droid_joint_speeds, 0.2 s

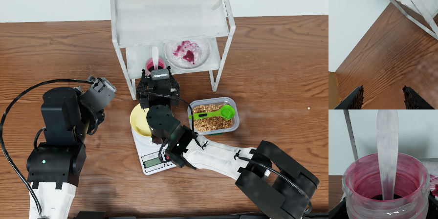R joints 55 110 59 48 48 2, 399 80 239, 99 10 -4, 10 -100 0, 58. L joints -3 57 55 -34 -5 49, 319 253 281, 81 8 -58, -41 -64 -65, 35. Camera 33 40 911, 36 3 -93, -1 -100 -3

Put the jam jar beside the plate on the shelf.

[-0.23, 0.29, 0.42, -0.11, -0.23, -0.02, 0.80, 0.00, 0.00, 0.00, 0.00, 0.00, 0.00, 0.60]
